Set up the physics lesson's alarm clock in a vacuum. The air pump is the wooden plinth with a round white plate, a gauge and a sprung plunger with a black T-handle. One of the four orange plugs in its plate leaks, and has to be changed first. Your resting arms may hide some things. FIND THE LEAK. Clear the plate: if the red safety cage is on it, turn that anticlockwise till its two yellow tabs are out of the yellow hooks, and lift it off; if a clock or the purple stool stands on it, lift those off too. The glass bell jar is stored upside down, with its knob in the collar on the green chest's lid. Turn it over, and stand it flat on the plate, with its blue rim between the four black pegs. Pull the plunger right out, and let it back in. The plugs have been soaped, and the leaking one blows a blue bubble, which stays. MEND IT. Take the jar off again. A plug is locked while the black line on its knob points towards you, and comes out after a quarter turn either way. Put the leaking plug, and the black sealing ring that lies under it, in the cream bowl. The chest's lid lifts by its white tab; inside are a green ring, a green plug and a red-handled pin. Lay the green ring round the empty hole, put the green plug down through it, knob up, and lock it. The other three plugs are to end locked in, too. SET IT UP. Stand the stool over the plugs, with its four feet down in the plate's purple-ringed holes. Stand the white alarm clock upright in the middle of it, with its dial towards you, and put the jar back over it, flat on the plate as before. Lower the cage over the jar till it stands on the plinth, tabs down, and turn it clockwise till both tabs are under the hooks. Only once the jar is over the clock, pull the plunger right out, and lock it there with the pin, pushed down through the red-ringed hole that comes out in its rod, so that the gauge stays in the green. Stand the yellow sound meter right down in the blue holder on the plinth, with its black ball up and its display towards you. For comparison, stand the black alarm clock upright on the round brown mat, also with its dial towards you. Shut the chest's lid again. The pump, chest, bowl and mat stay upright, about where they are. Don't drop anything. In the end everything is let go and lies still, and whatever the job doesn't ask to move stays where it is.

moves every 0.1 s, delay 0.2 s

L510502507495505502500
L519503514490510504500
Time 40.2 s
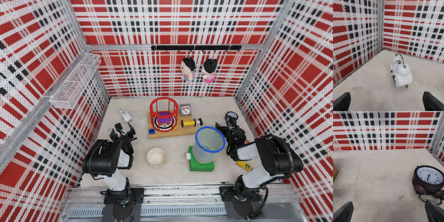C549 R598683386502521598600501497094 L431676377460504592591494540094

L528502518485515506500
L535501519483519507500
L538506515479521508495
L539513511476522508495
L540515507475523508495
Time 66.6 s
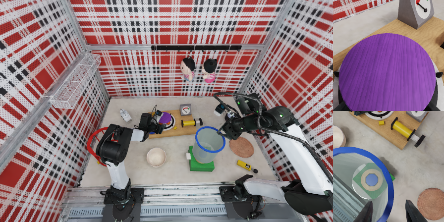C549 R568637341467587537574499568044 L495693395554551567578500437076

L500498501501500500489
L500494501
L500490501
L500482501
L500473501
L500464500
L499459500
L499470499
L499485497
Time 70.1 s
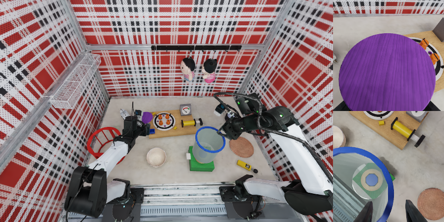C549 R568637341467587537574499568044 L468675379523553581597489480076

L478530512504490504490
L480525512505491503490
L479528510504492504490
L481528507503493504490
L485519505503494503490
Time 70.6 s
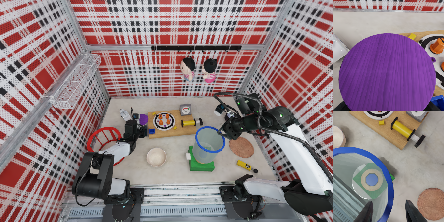C549 R568637341467587537574499568044 L460687383510553584599494492076

L488515504503496503490
L490514502503497503490
L491517500501497503490
L491519498499498503490
L491517498499498503490
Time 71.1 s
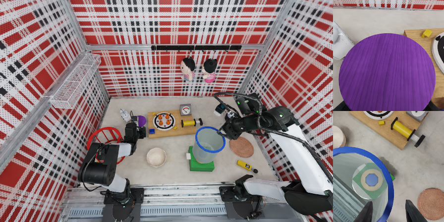C549 R568637341467587537574499568044 L456693385505551586600496497076

L491517498499498503490
L492519496499498503490
L493519496498498502490
L493515496499498502490
L494512497
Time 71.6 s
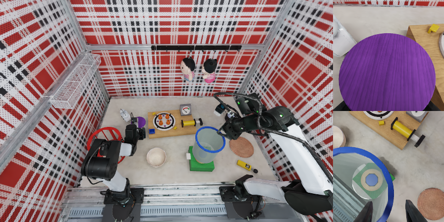C549 R568637341467587537574499567044 L455696385503550586600498498076

L494511497
L494512496498499502490
L494512495497499502490
L495512495497499502490
L496511496
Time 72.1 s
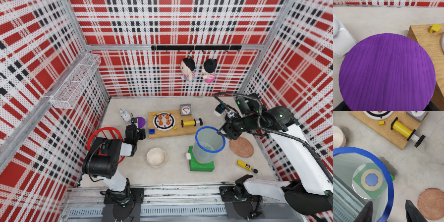C549 R568637341467587537574499567044 L454697385502549587600498499076

L498508497
L498502499
hold
hold
hold
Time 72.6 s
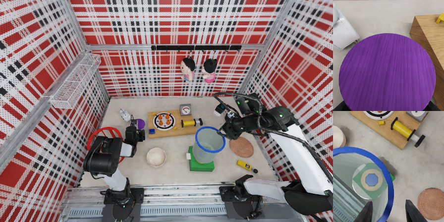C549 R568637341467587537574499567044 L453700384501552585600500499076

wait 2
L500504500
L499508500
L499511500
L499513499
L500511500
L500509501
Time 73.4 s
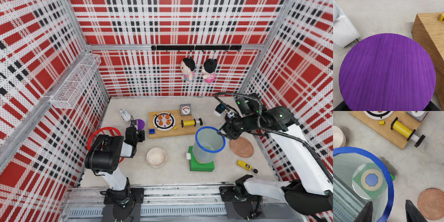C549 R568637341467587537574499567044 L453702384500552586600500500076

L501509501
L501509500
L501507500
L501504500
L501502500
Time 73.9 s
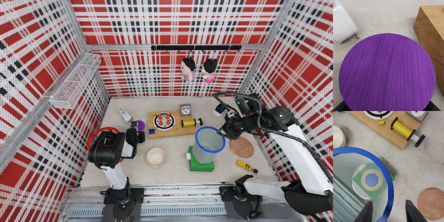C549 R568637341467587537574499567044 L453705384500552586600500500076

L501502500
L501503499
L501503499
L501504499
L501503499
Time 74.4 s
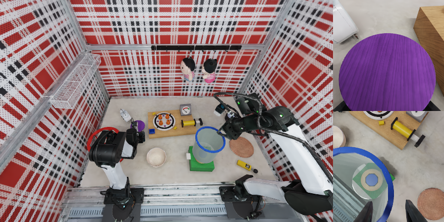C549 R568637341467587537574499567044 L453705384500551586600500500076

L501502499
hold
hold
R496506504 L500501499500501500519
R493512507500500501500 L500501499500501500519
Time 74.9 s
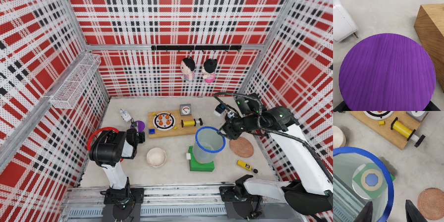C549 R568637341467587537574499567044 L452706384500551586600500500076

R491516509 L501501499500501500514
R490514509 L502501500
R490510509 L502495500
R492508509 L502490500
R493506507 L501488500
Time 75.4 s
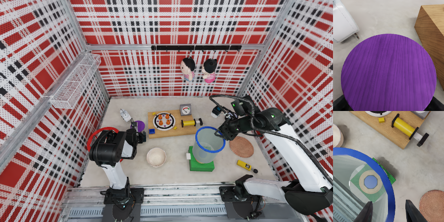C549 R566643343467587536573500568044 L452706384500551586600500500093

R495503505 L502484501
R496501503 L502484502
R497500502 L502486502
R497501501 L502485503
R497501501 L502484503
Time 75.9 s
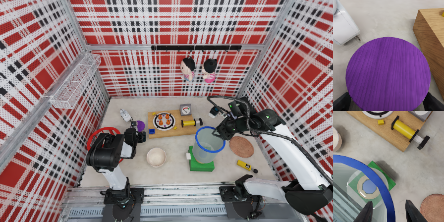C549 R564645345467587537574499568044 L452703383500551586600500499093

R497501501 L503484504
R498501500 L502487504
R498501500 L502490504
R498501500 L501492503
L502491504
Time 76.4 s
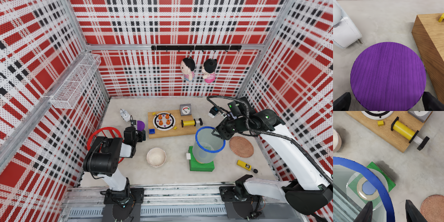C549 R564645345466586537574499568044 L452700383500552586600500499093

L502490504
L502490505
L501490505
L501494503
L501498501
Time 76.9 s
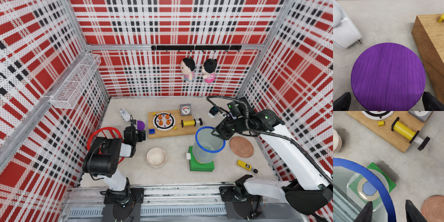C549 R564645345466586537574500567044 L452699384500551586600500499093

hold
hold
hold
hold
R500500500500499500460
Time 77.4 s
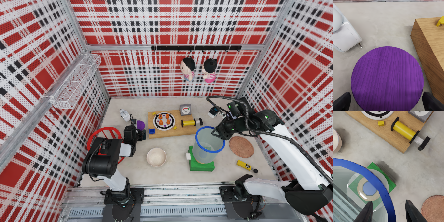C549 R564645345466586537574500567044 L453699384500551586600500499093

R500500500500499500460
R500500500500499500478
R500500500500499500490
R500500500500499500489
R500500500500499500489
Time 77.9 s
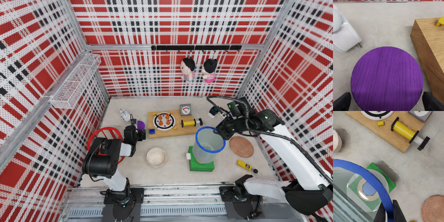C549 R564645345466586538574500567011 L453698384501551586600500499093

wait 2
R500495499
R500490499
R500479499
R500468499
R500462499
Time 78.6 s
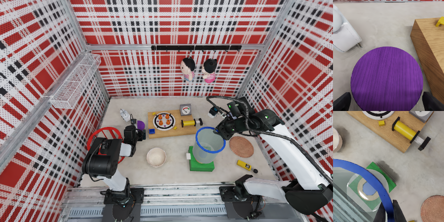C549 R564645345467587536573500568011 L453698384501551586600500499093

R500462499
R501474498
R501485498
R500492498
R499492500
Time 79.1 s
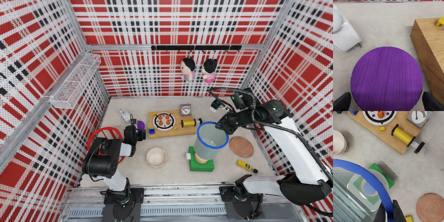C549 R564635345467587536572499569011 L453698384501551586600500499093

R498490502502502503490
R498490503502502503490
R498493503502502502490
R498496502
hold
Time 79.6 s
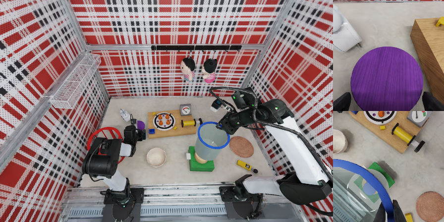C549 R564633345467587536573499569011 L453698384501551586600500499093

hold
hold
hold
hold
hold
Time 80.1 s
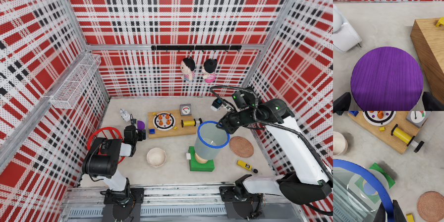C549 R564633345467587537574500567011 L453698384501551586600500499093

hold
R493492509505499503490 L503492502500501498500
R487484517510499506490 L506484505499502496500
R479482528516498510490 L514476509497503491500
R474484534521498513490 L521474511494505488500
R471488536523498515490 L528480510488507484493
R470489533524498516490 L531488507483509481493
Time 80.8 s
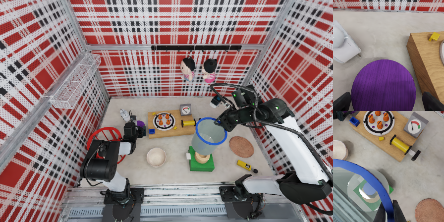C549 R561630349462581544573497568011 L455691388504548588600496498093

R471483531526498517490 L533494503480509479492
R471477530528498519490 L534496499478509478500
R474473526529498520490 L534499496477509479494
R475470523530498521490 L533501494475509479500
R478467517531497522490 L532501491474508479494
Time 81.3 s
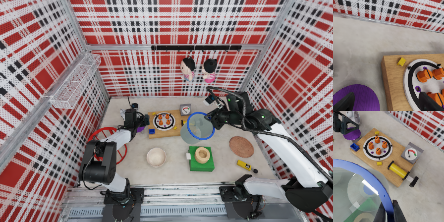C549 R551633359451564559572492569011 L466676397523552582596472490083

R480463513532497523490 L530499488473508479500
R483458508532497523490 L529495485473507480494
R485454503533497524490 L528493483473507480500
R488450497533497525490 L526490480472507480495
R492449492533497525490 L524488478472506480500
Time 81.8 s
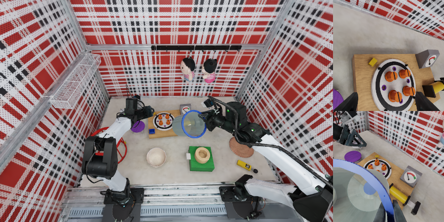C549 R544634364439536571572487568011 L477665399546558567583445491073

R497447487533497526490 L523485474471506480495
R501445483533497526490 L521483472471506481500
R506445477533497526490 L520480469470505481494
R510445472533497526490 L518479468470505482500
R510448476528498523490 L513491471475504486500
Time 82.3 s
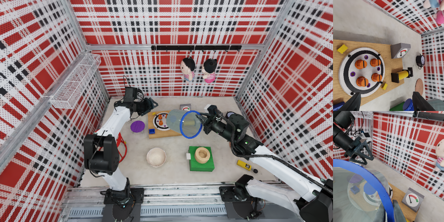C549 R541630361432504573572484567011 L486651396563559551568426501066

R513450473527498522490 L511490470475504487500
R516453471526498522490 L511488469474504487500
R518459472523499520490 L509486474477503488500
R515464478518500516490 L511481472478503487500
R513466485514501513490 L512481468476503487500
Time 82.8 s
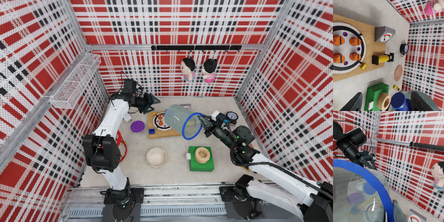C549 R542625354431479569572482567011 L490641389573557538557419513064

R512471489511501510490 L511484471477503488500
R512476491509502509490 L512484471478503488500
R511480492508502508490 L512488472478504489500
R511481493508502508490 L512490474479504490500
R510482494507502507490 L511491477481503491500
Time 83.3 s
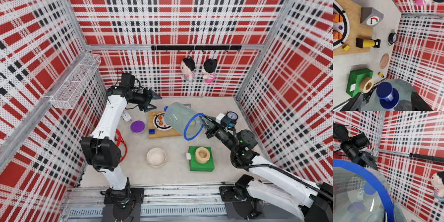C549 R543620351431470566572481567011 L493630382581552528546415525064

R508485496505502506490 L509496481483503493500
R506489498504502504490 L510500484485503494500
R505494500502502502490 L510501487487503495500
R502500502 L511503489488503496500
R500503502 L511503490489502496500
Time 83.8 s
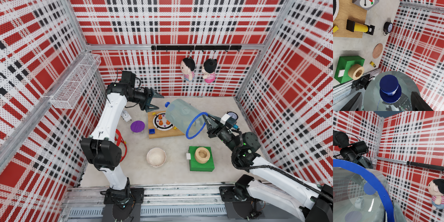C549 R545615349433461564573481565011 L497625377585548520540415534064

R499504502 L510503491489502496500
R499504502 L510503491489502496500
R499503502 L508503492491502497500
R498503501 L506503494492502497500
R498503501 L504503495493502498500
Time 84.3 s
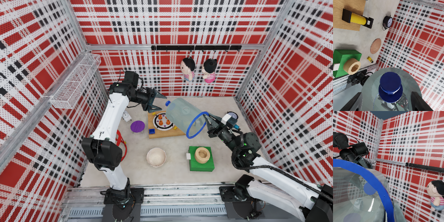C549 R545615349434460564574481565011 L501624374587547516538416539064

R499503501 L503503496494502498500
R499503502 L502504496494502498500
R499503501 L502506496494502498500
L502506496494502498500
L502506496494501499500
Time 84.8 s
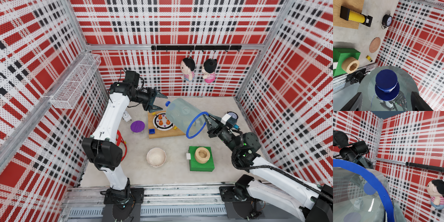C549 R545615349434461564574481565011 L501623374587547516538416540064

L501505497495501499500
L500504498497501499500
L500503498
L500502499
L499502500
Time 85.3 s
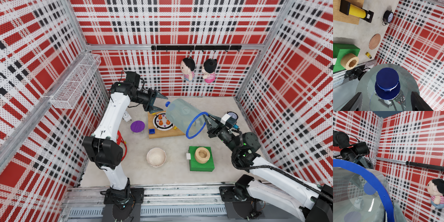C549 R545616349434462564574482565011 L502624373588546512537418543064

hold
hold
hold
hold
hold
hold
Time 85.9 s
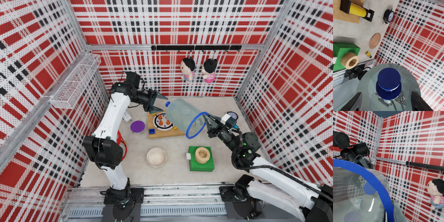C549 R545616349434462564574481565011 L502625373588546512537418544064

L507502501
L514505501
L514504502
L514501503
L511498505503498500500
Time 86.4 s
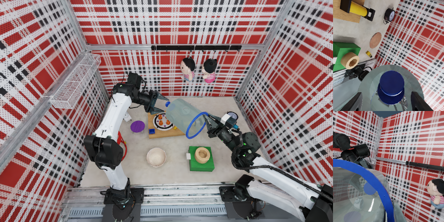C549 R545616350434462564574481565011 L505628373589546509537419545064

L509499505503498501500
L508500504503498501500
L507500505503497501500
L507501505503497501500
L507499504503497501500
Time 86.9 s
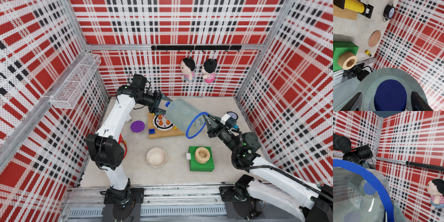C549 R545616350434462564574481565011 L508629373589544508537418544064

L506496504504497501500
L505495503504497501500
L502495503504497501500
L501494502504497501500
L500493502504497501500
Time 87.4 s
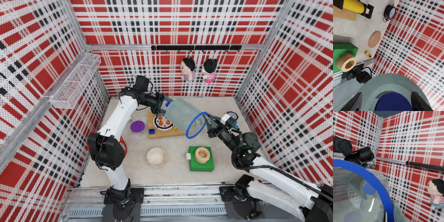C549 R545616350434462564574481565011 L511631374589544508537418545064

L500492501504498502500
L500492501504498502500
L499492500503498501500
L499491500503498501500
L499491500503498500500
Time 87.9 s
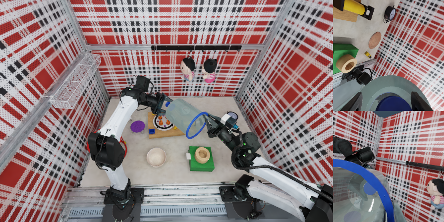C549 R545616350434462564574481565011 L511632374589545509537419545064

L499491500503499500500
L500494500
L501497501
hold
hold
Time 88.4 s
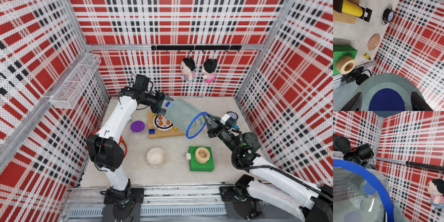C549 R545616350434462564574481565011 L511629374588546512537418543064

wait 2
L500501501500500500460
L500501501500500500460
L500501501500500500476
L500501501500500500490
L500501500500500500490
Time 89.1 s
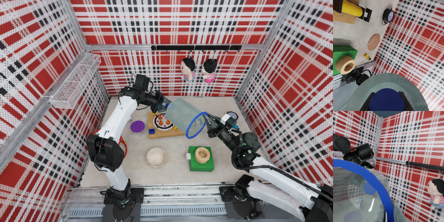C549 R545616350434462564574481565011 L511629374588546512537418543031

L500501500500500500490
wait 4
R500500500500500500529
R500500500500500500529
R499501501499500500523
R496511505495500497500 L502498498
R496513506494500496500 L502497498499502497490
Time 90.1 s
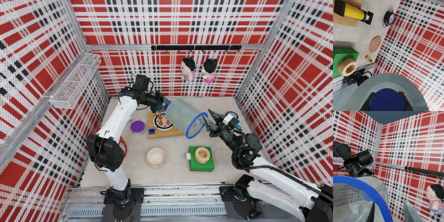C549 R546612348435456562575481564039 L511630375587547513538418543031

R497513506495500496500 L502497498499502498490
R496513506495500496500 L502497498499502498490
R496511504496500497500 L502497498499502498490
R504513497497500498500 L502497498499502498490
R513514490 L502497498499501498490
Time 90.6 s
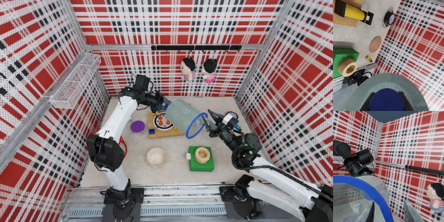C549 R545614349435459563574481564040 L511630375587547513538418542031

R522517480498501498500 L501497498
R526521475498501496500 L501498499
R519513486496502489500
R510507499492504481500
R502501509489504475506
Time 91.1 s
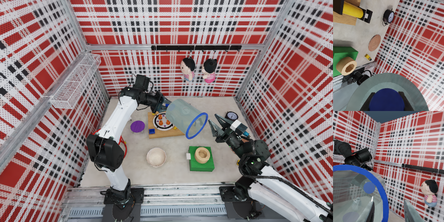C549 R554614342437457565576481562040 L511629374588546512537417542031

R501496509488504472506
R502498507488504470507
R500505507487503469500
R501514507485502468506
R502518507485501468500
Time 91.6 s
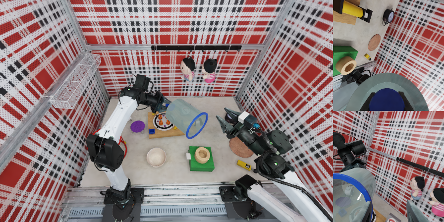C549 R559604343435477573575467557048 L511629374588546512537418543031

R504520506485500469506 L500501505507501503490
R504520504485498470500 L500503510514501506490
R504523505485496471505 L499504515521501509490
R503524505485495472500 L498505520525500512490
R503527508485493473505 L496505523528499514490
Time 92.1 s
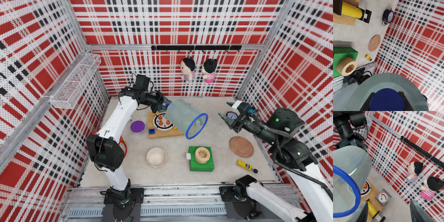C549 R562603347437515577563451561057 L512629375588546513539416537031

R502529510485491473500 L495504525529498515490
R503531514484490475506 L494502526530498515490
R502533516484488476500 L493501527531498516490
R502536519484487479506 L492500527531498516490
R501538521484486481500 L491499526530498516490
